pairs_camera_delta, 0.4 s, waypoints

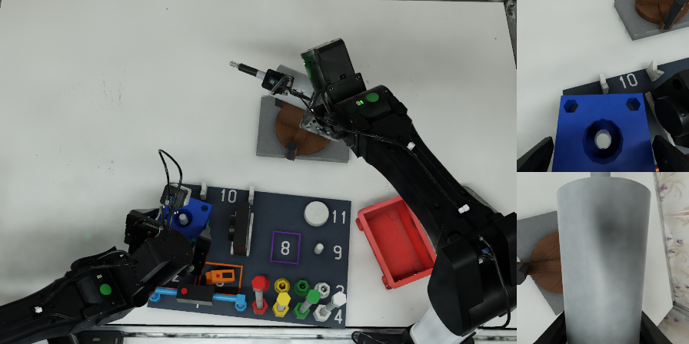R 115 -124 932, -4 -23 97, 37 -91 -20, 57. L -134 89 932, 25 -41 87, 93 34 -11, 89. Camera 990, 1 -34 -94

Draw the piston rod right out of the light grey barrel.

R: position x=+0 y=+0 z=+0 rotation rx=+0.0 ry=+0.0 rz=+0.1 grip=-41 | L: position x=-5 y=-4 z=-51 rotation rx=+0.1 ry=+0.9 rz=-0.6 grip=+1
